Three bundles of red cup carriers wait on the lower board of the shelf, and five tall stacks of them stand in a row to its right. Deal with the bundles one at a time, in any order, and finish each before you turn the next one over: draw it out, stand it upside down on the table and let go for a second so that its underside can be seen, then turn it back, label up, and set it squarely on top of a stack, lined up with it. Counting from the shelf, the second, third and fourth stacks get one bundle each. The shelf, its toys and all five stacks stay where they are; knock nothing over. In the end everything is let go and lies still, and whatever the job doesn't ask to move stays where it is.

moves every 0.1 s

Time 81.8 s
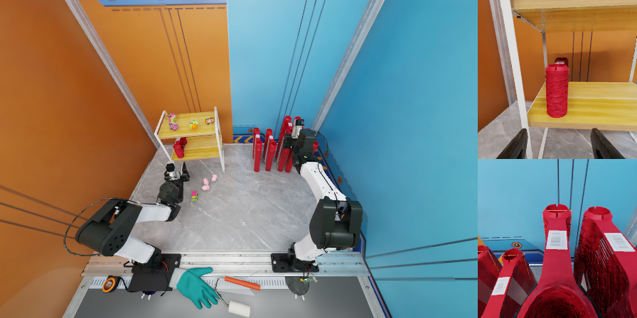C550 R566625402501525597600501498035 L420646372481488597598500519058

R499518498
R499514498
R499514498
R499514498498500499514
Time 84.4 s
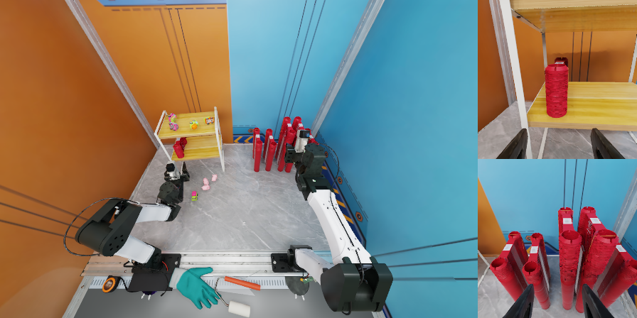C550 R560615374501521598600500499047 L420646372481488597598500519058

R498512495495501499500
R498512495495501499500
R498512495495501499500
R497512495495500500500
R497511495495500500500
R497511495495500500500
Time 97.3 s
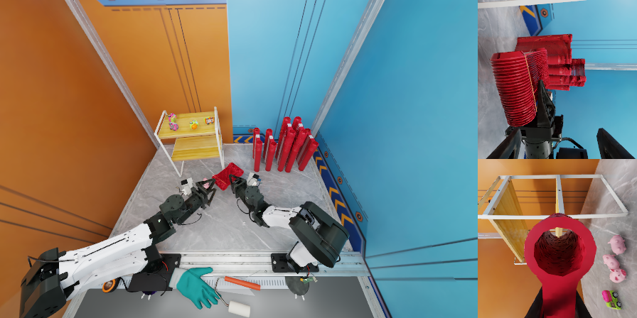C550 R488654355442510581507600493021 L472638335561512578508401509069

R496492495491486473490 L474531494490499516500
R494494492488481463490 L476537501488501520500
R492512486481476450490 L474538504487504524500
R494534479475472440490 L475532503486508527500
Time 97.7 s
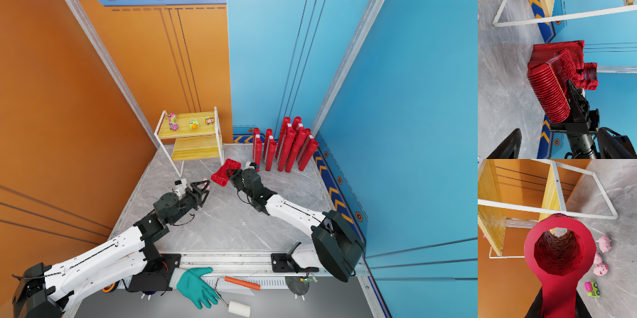C550 R485646357439536571539591488021 L465643336559525577520403516069

R497554472470470433490 L473524501486512529500
R502569467466470429490 L472523499485515532500
R507574461466471430490 L469529496482518536500
R512566456468472433490 L469536493478520540500
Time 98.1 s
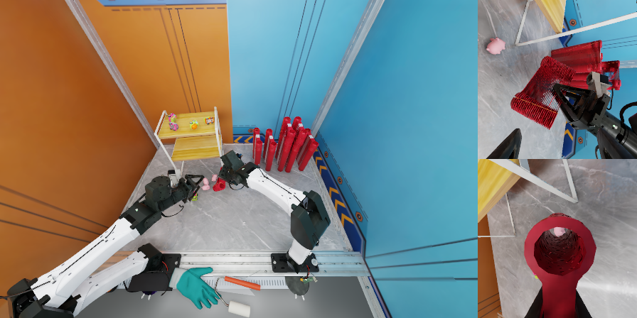C550 R479660357462583540587548484021 L455641341556544570545413519069

R517553457474476444490 L468540490476522541500
R521540463480481454490 L466539486476522541500
R524530468486488467490 L463538483475522540500
R520523475491492478490 L461535481475522540500
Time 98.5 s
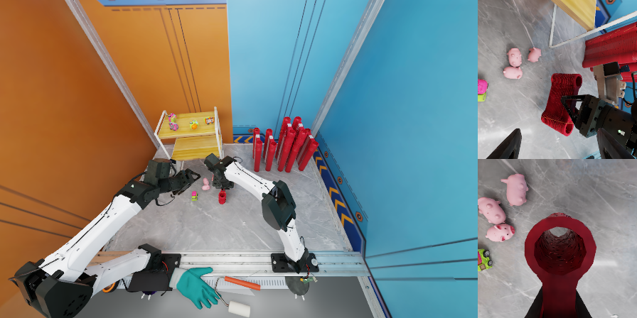C550 R479674350492598518600509496021 L447645345545571554576437519069

R516520481495495486490 L461532480475521539500
R511520487498497491490 L461530479475520540500
R510527488498498493490 L462528478477517538500
R508532489498498494490 L462525478478515537500
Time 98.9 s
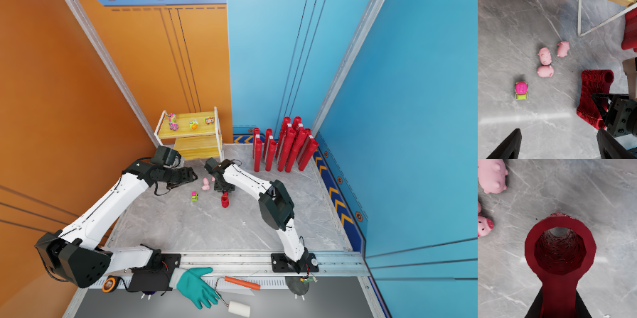C550 R481680348498599516600503497021 L440649347527589537594467510069

R505529491499498495490 L464522476479512533500
R503527493500498496490 L468518477480511530500
R503523493500498496490 L474515476482509525500
R504519492499498495490 L477513477484507521500
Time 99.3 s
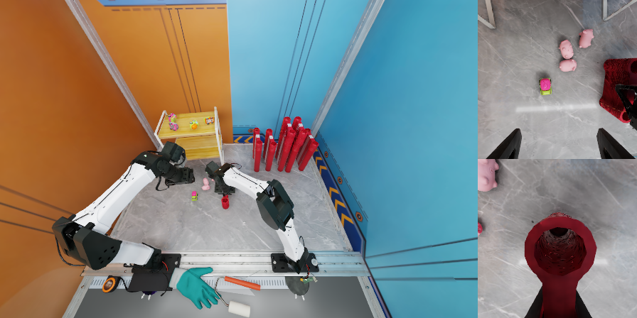C550 R481684348498598517600503498021 L436651347511595528599488502069

R506518490497498495490 L480511477486504517500
R506518490497498495490 L482510479487502513500
R505518490498498495540 L484509480488501511500
R505518490497498495540 L485509481488500509500
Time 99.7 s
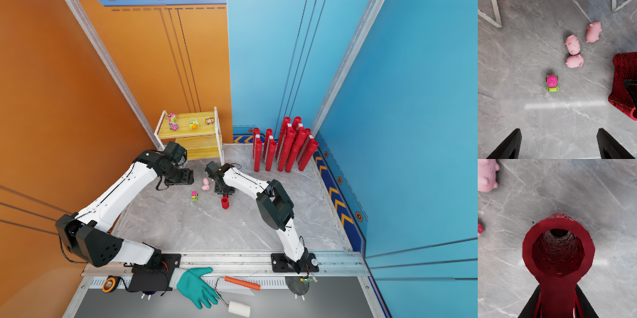C550 R481685348497598518600503498044 L435651346507596526600493500069

R506517489497499495540 L486509481488500509500
R507513489497499495511 L486509482489500508500
R507510488497499495506 L486510482489500508500
R508509487497499495500 L486509482489499508500
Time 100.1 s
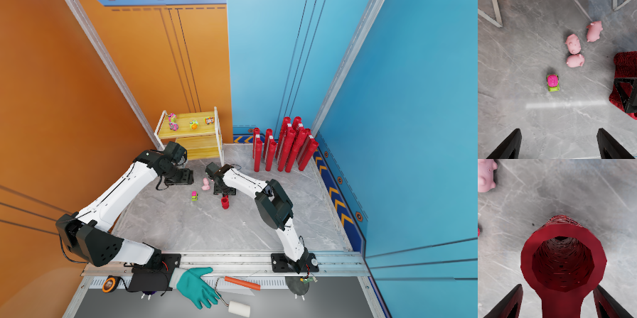C550 R480687349497598518600503498069 L435651346506596526600494499069

R508509487497499495500 L486509482489499508500
R508509487497499495500 L486509482489499508500
R508508487497499495500 L487509482489499508500
R508507487497499495500 L487509482489499508500
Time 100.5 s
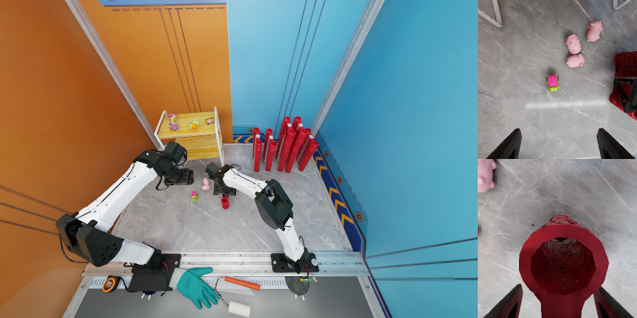C550 R480687349497598518600504498070 L435651346506596526600494499069

R508500486497499495500 L487509482489499508500
R508493485497499494500 L487510482489499508500
R508476481497499494500 L487509482489499508500
R507459480497499495500 L488508482490499507500
R512449480498499497500 L489507483490499506500
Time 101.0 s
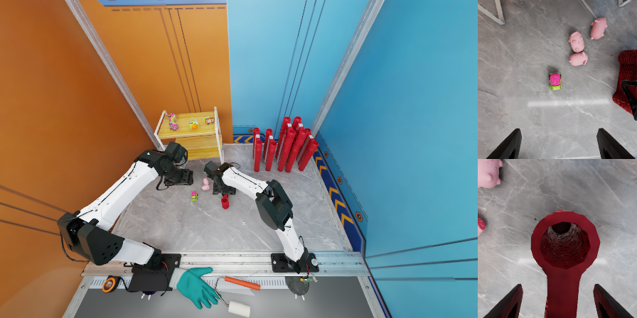C550 R480682348498599517600502499070 L434652345504597524600496500069

R519445479 L489506483491499506500
R538452479500502503500 L491506484491500506500
R552458480502503509500 L492507484491500506500
R569466482504506520500 L501508484491499505500
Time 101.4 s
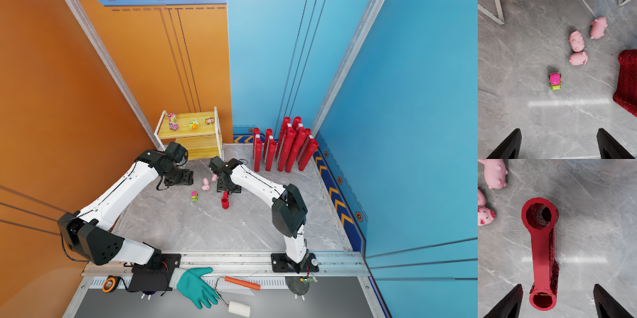C550 R490669343493598519600508496070 L434652345504597524600496499069

R572469489507508530500 L509510484491499505500
R566470493512509542500 L524512485491499505500
R557468495516509550500 L534514486492498505500
R542468495519508554500 L544516488492496506500
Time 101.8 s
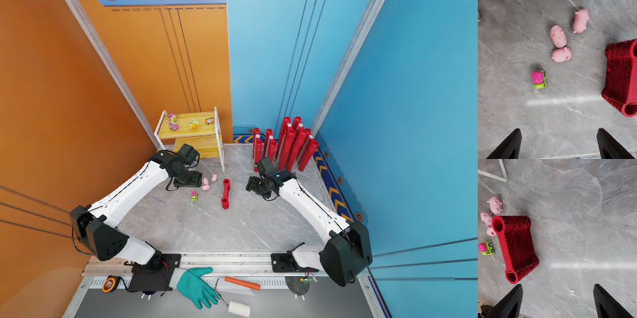C550 R520662340463587534587545479070 L447654344505598521600496495069

R528467496521507557500 L549517490493495506500
R514467495522505558500 L551517492494493506500
R508465494522504559500 L549517492495493506500
R504462494522503554500 L544516493495492506500
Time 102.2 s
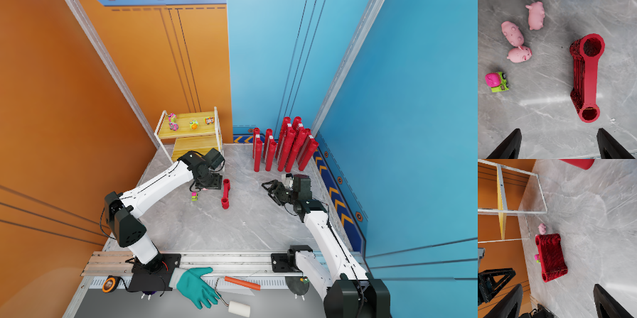C550 R532659339435550558546586478070 L469659343506598520600496493069

R503459494522502550500 L539515493496492507500
R501459495520500540500 L526514493496493507500
R501461494518499532500 L514513492495494509500
R498465494516497521500 L498511492494494509500
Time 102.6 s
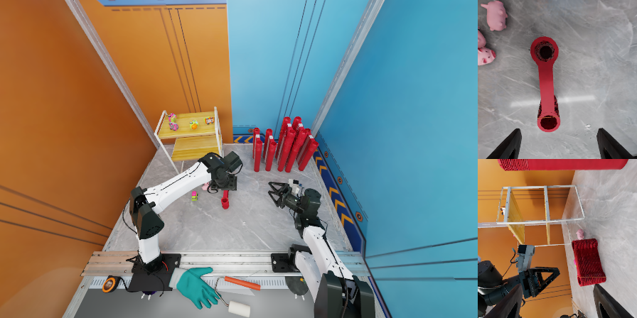C550 R535654339428514568508599489070 L485661343508597521600493496069

R497472493512497513500 L489508493495495510500
R495479493509496506500 L482509490494496510500
R496488493506497503500 L481508490494497510500
R497496494503498502500 L481509490494497510500
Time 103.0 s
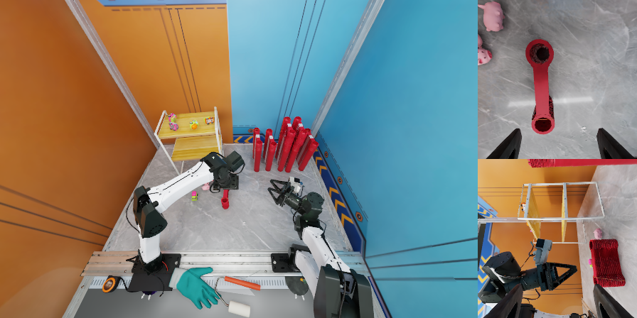C550 R535647339426502567501600498070 L486661344508597521600493498069

R497500494 L481509490494497510500
R497503494 L481509490494498510500
R497505494 L481509490494498510500
R498505495 L481509490494498510500
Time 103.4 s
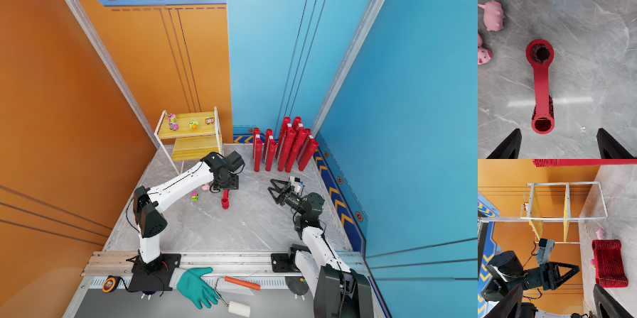C550 R535646339426501567500600499070 L486661344508597521600493498069

R498505495 L481509490494498510500
R498506495 L481509490494498510500
R498506495 L481509490494498510500
R497506494 L483508490495498510500
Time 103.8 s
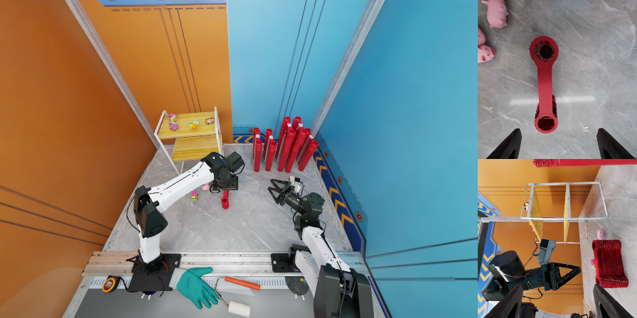C550 R535646339426501567500600499070 L484662343504598520600496499069

R497506494 L486506492496499508500
R497506494 L489503493497499506500
R498505494 L492501494497500504500
R498505494 L493500495497500503500
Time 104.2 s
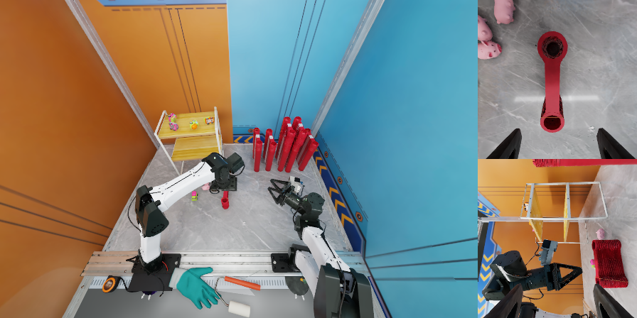C550 R535646339426501567500600499070 L483663342501598518600499500069

R497505494 L493501495498500503500
R497505494 L493502495498500503500
R497505494 L493502495497500503500
R497505494 L493502495497500503500
R497505494 L493502495497500503500
R497505494 L493502495497500503500
R497505494 L494502495498500503500
R497505494 L495502496498500503500
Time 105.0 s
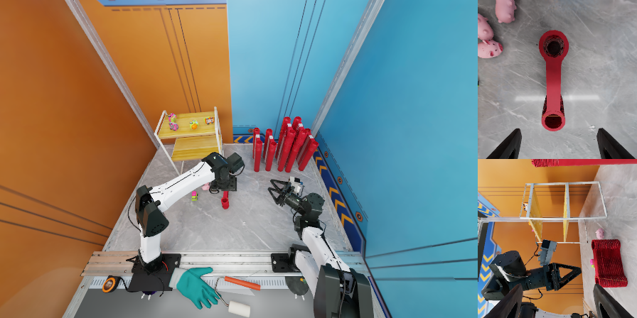C550 R535647339426501567500600498070 L482663342500598518600500500069

R497504495 L496501497
R498501497 L497501498
R499499498 L497501498
R499499499 L497500498
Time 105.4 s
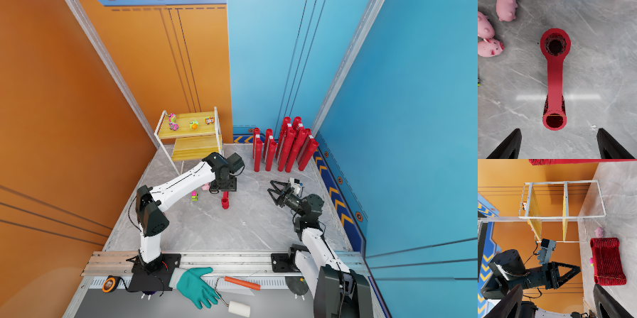C550 R534648338426501567500600498070 L482663342500599517600501500069

R498499499 L497500498
L497500500
L497500501
L497506506
L497513511499502501500
L497531515
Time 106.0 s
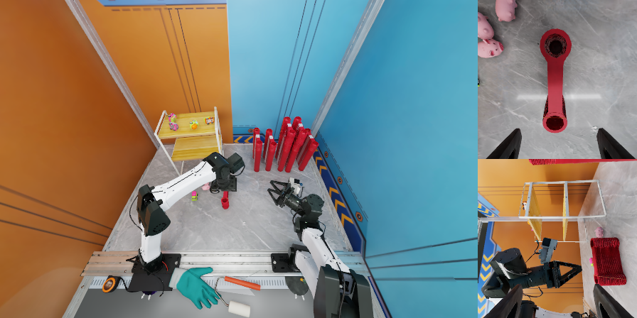C550 R534648338426501567500600498070 L482664343499599517600501499069

L497545519
L498557517
L502561516
L505548513502503498500
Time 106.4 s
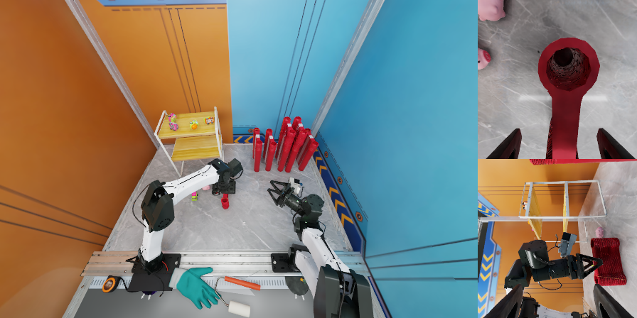C550 R534648338426501567500600498070 L480679346496599514600504499069

L506535512503503497500
L506517509503502496460
L504508507502501497460
L501505504501501498460
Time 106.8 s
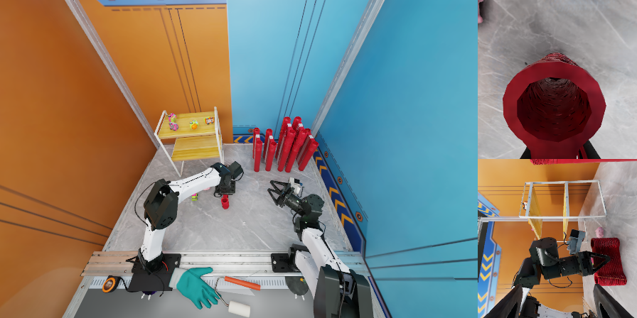C550 R534647338426501567500600498070 L482687349498599517600502498026

L498505501500501500470
L498505500499501500478
L498505499499501500479
L498505499499501500479
L498505499
L498505499
L498505499
L498505499
L498505499
L498505499
L498499499
L498493499
L498479499
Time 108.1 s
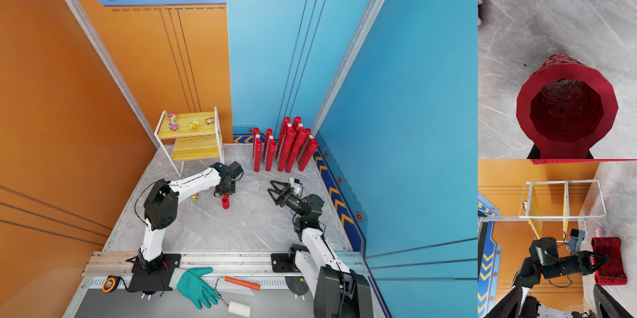C550 R534647338426501567500600498070 L482686349499599517600502498022

L498465499500500499490
L500452501502498492490
L500446501504496486490
L500446500507493475490
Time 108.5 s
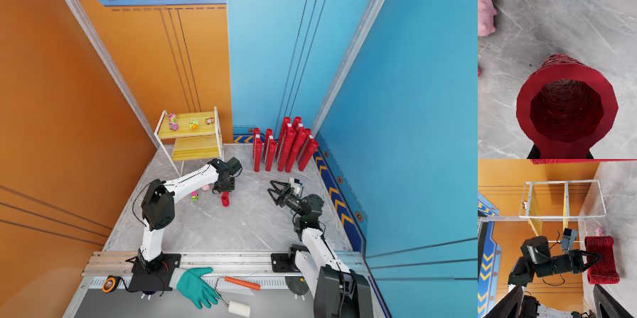C550 R534647338426501567500600498070 L481679350503598517600497500022

L501446500510490466490
R496501499500500500513 L505449503514487454490
R492502498500500500513 L514449511518485445490
R481503496500500500507 L521447517521484439490
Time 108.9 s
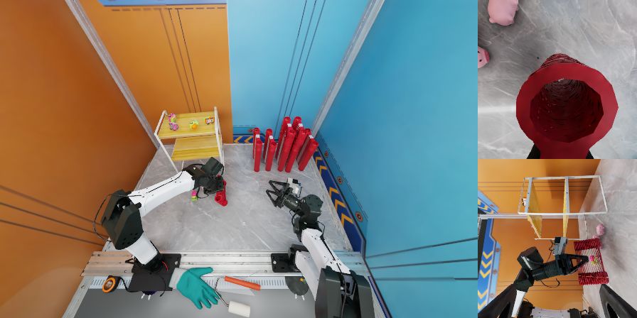C550 R531648337424501565500600499082 L474673347532591527592464514022

R474504496 L528439522524483435490
R466505496499504500500 L531430525527484432490
R464507498498506500500 L530422526528484431490
R465509500497509499500 L527417526529485434490
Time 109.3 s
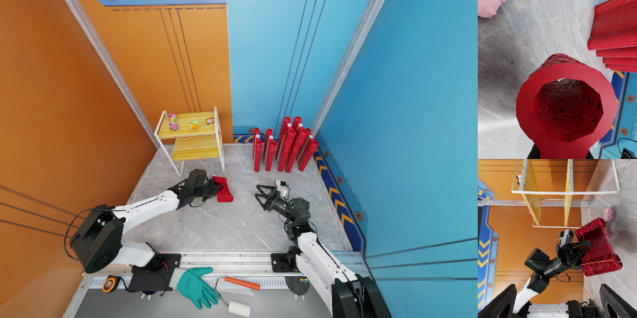C550 R516648331419500559500600500082 L477672349561563548561424523022

R468510504497511499500 L523412524529486436490
R477509507498512499500 L518412519528488443490
R484508510499513499500 L515416516527491449490
R495501512501512500500 L510427512522493461490
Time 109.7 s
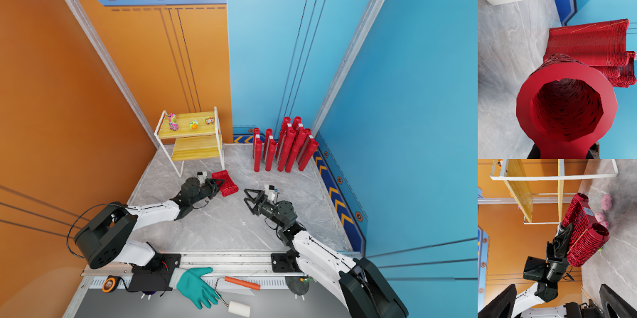C550 R505652329420505560502600495082 L480664354571529564523404517022

R501496512503510500500 L509436507519496472490
R505492511504508501500 L507440504516499479490
R505493509503506501500 L506450502514500485490
R503494507503504501500 L505460500511501488490
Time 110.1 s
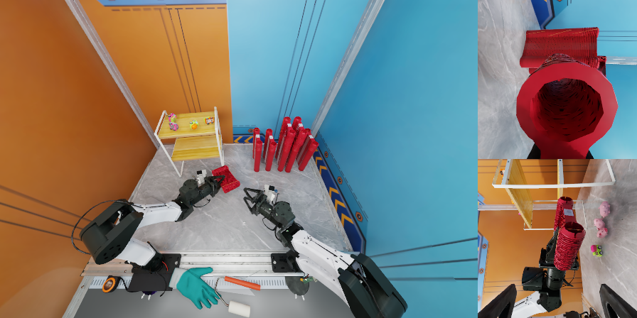C550 R505652330424504565502600496082 L481657356572515568510401511022

R502494506503503501500 L504465500510501490490
R502495505503503500500 L504467500510501491490
R502495504502503500500 L504468499509501492490
R501495504502502500500 L504469499509501492490
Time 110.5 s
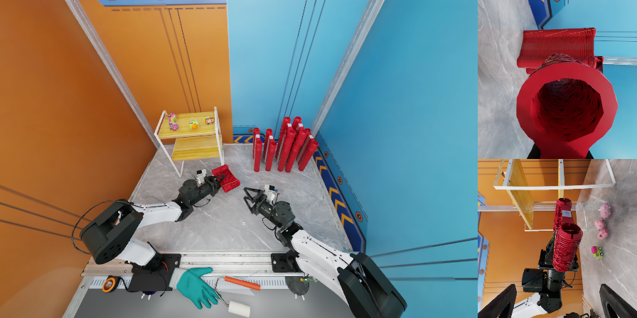C550 R505652331424504565502600496082 L481656356572513568508401511022

R501495504 L504470499509501492490
R502495504 L504470499509501492490
R502495504 L504470499509501492490
R502495504 L504470499509501493490
R501495504 L504470499509501493490
R501495504 L504472499509501493490
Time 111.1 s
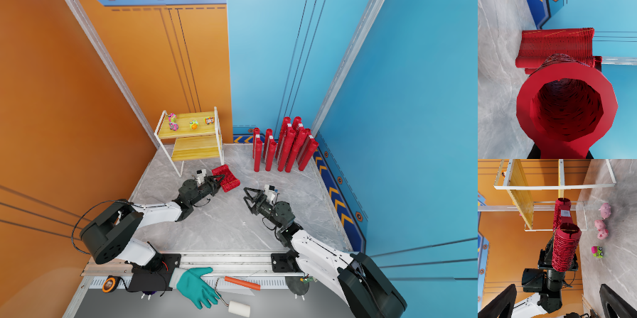C550 R505652331424504565501600496082 L481656356572512568508401510022

R501495504 L504472499509501493490
R501495504 L504472499508501493490
R501496504 L504474499508501494490
R501495504 L504475499507501494490
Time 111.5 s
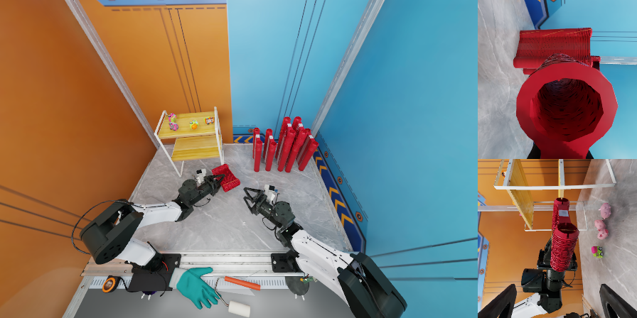C550 R505652331424504565501600496082 L481655356572511568507401509022

R501495504 L504475499507501494490
R501495504 L504475499507501494490
R501495504 L504475499508501494490
R502496504 L504475499508501494490
R501495504 L503476499507501495490
R501495503 L502479500506500495490
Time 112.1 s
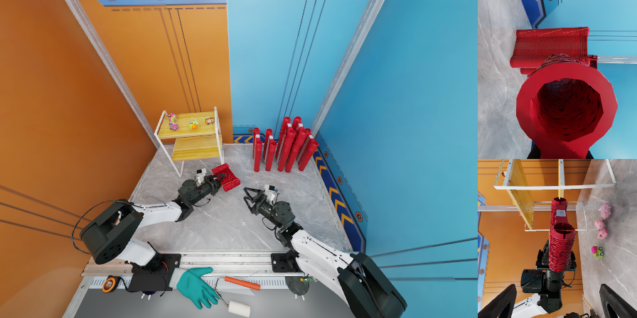C550 R505652331424504565501600496082 L481654356573509568506400508022

R500495503 L502480500506500495490
R501495503 L502480500506500495490
R496495508502501502500 L502480499506501496490
R491495513501501503500 L502480499506501496490
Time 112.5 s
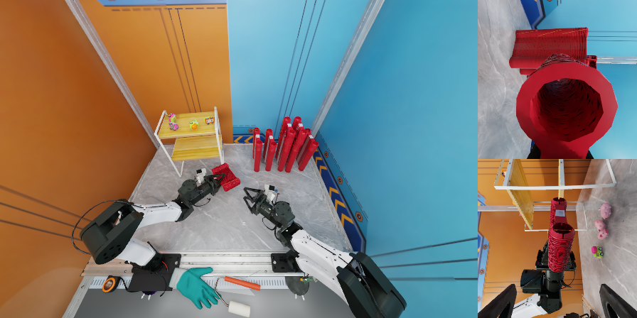C550 R505653331424504565502600496082 L481654356573509568505400508022

R477493524501501505500 L502481499506501496490
R467485533502501508500 L502481500506500496490
R459477539504501510500 L502481500506500496490
R459472542506502510500 L502481500506500496490
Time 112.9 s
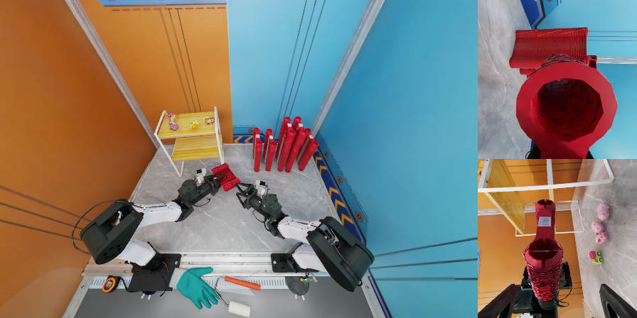C550 R494656341424507564501600491082 L481654356573509568505400508022

R469474534506503508500 L502481499506501496490
R478479525505503506500 L502481499506501496490
R489486514504503504460 L502482499505501496490
R495491509502502503460 L502484500505501497490
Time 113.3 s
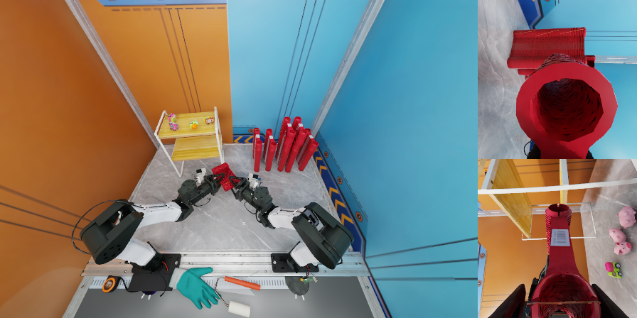C550 R487652348424502565497600495053 L481653356573508568505400507022

R498493505502501503460 L502484500504500497490
R498493505502501503460 L502484500504500497490
R498492504502501503465 L502486500504500497490
R498492504502501503465 L502485499504501497490
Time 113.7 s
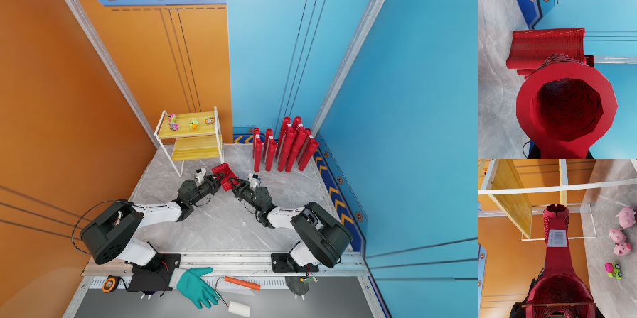C550 R487653348424502565497600494036 L481652356573507568504400506022

R498492504502501503465 L502486499504501497490
R498492504502501503490 L502486499504501497490
R498492504502501502490 L502485499504501497490
R498492504502501503490 L502485499504501497490
R498492504502501503490 L502485500504500497490
R498492504502501503490 L502485500504500497490
R498492504502501503490 L502485500504500497490
R498492504502501502490 L502485499504501497537
R498492504 L502485499504501497537
R499492504 L502486499503501497529
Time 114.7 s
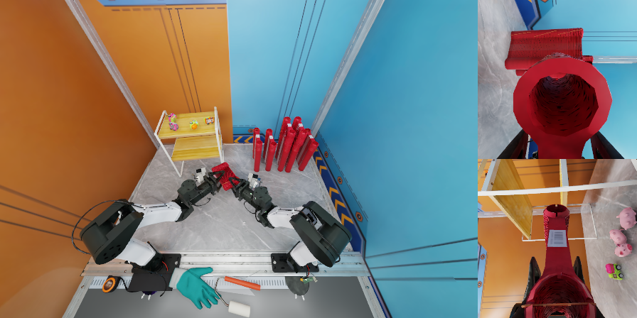C550 R487652348425501566497600495036 L481652356572506569504400505057

R499492503 L502487499503501497500
R499493502 L502488499503501498500
R499493502 L502488499503501498500
R499493502 L502489499502501498500
R499493502 L501489498502501498500
R498493502 L500489497502501498500
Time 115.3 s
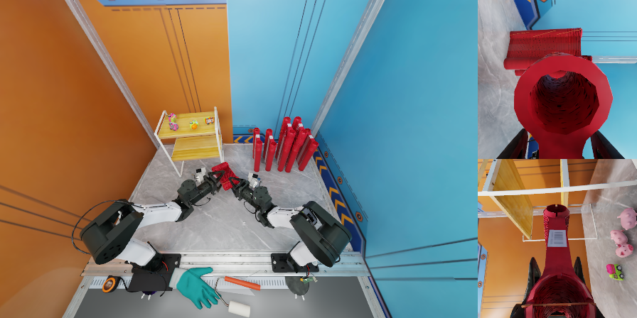C550 R487652349425501566496600495036 L481652356572506569503400505058

R499494502 L491489489502501498500
R499496501 L482489481502501498500
R501494500 L471490472502501498500
R503492501 L467490468502501498500
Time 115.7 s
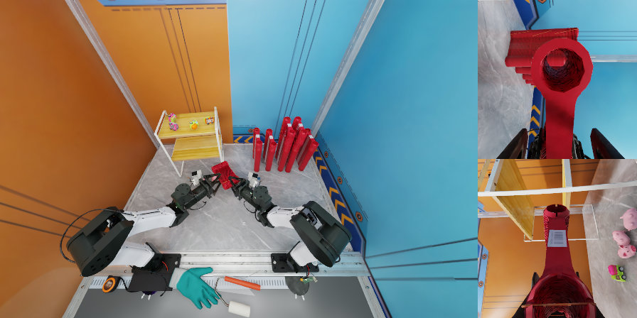C550 R487651349425500566496600495036 L475650350572504569502400503058

R507483501501501498490 L464493473502501499535
R512474501502501495490 L465497478500502500535
R519460501506503486490 L464502487499503501518
R524455502509505478490 L464506491497504502500
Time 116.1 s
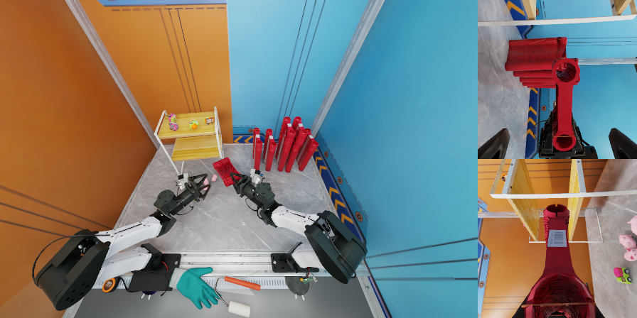C550 R490641349427500568500600500036 L462646346570499572500400500092

R528458501511508464490 L465509493497505502500
R531467502510511452490 L467509491496507502500
R535477503510515442490 L474509490496508501500
R540484504510518435490 L480507489497508501500
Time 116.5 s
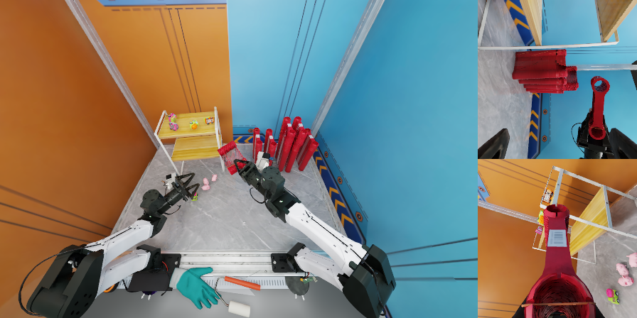C550 R497618351437510577535592516036 L448646347568500573500400500092

R542489502510519431490 L492507488497508501500
R543488499510519429490 L499507489497507501500
R542488500511519431490 L503506490497506501500
R541491504511519433490 L502507492497505500500
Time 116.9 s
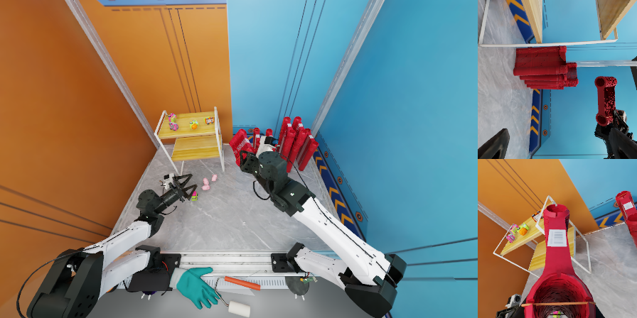C550 R506604351463525590582555518036 L447647346571500570500400500092

R538500514509518441490 L502507494497504500500
R535502522507516448490 L501506495497503500500
R531504536505512461490 L501505496498502500500
R526503547504509471490 L501505496498502500500
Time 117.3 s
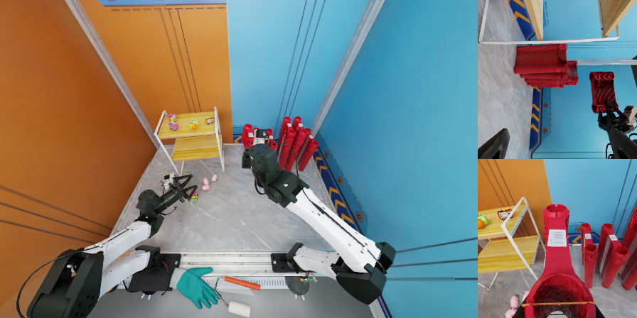C550 R513604359488530595599511509036 L447647345572501569500400501092

R525502558503506482490 L500505496498502500500
R519499562503503491490 L500505496498502500500
R512496563503499497490 L501505496
R507494563503496500490 L501504497
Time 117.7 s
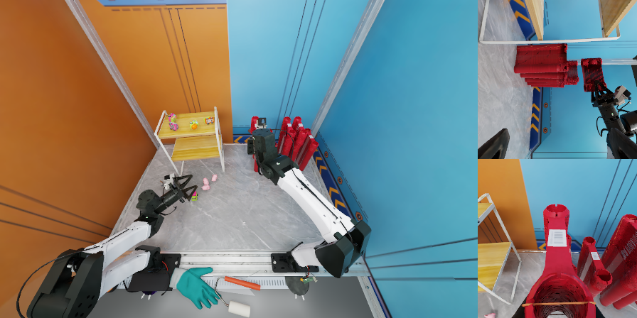C550 R521608380499531595600498501036 L447647345572501569500400501092

R504493556503495501490 L500504497
R502493548503495501490 L500504497
R500493533503495501490 L501504497
R499492522503496501490 L501504497
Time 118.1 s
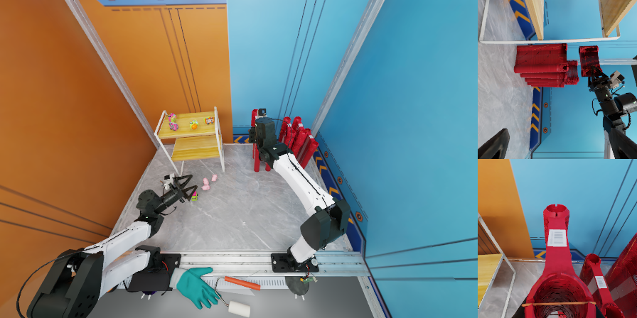C550 R522609395497531595600498503036 L447647345572501569500400501092

R500491511503497501490 L500504497
R500491505503498501490 L500504497
R501491502502498501490 L501504497
R502492502 L501504497
